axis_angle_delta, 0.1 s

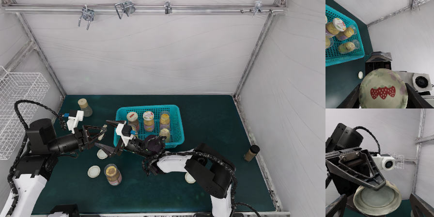R 247 157 320, 21 91 37, 96 -26 9, 91. L 243 161 326, 48 -86 -19, -23 -33 92, 59. Camera -127 -50 895, 65 -2 -76, -1 -100 1

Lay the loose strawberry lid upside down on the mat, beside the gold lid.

right position: 0.1 0.1 0.1; rotation: 0.04 -0.84 -0.54 0.3; gripper: 9.2
left position: 0.1 0.1 -0.2; rotation: 0.31 0.67 0.67 0.6; gripper: 3.8
